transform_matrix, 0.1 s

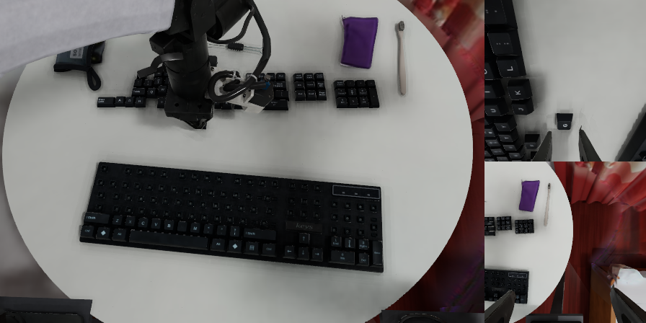R 280 -354 295, 45 2 -89, -1 -100 -3, 92. L 335 77 32, -1 2 -100, -100 2 1, 24. Camera 26 -13 535, 42 3 -91, 3 -100 -2
right matrix: 0.891 -0.007 0.455 0.280 -0.019 -1.000 0.022 -0.354 0.454 -0.028 -0.890 0.295; gripper: 0.092
left matrix: -0.018 -1.000 -0.010 0.335 -1.000 0.018 0.018 0.077 -0.017 0.011 -1.000 0.032; gripper: 0.024

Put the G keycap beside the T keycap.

right matrix: 0.890 -0.006 0.456 0.280 -0.018 -1.000 0.022 -0.354 0.455 -0.027 -0.890 0.296
left matrix: -0.010 -1.000 -0.007 0.332 -1.000 0.010 0.017 0.074 -0.017 0.007 -1.000 0.032
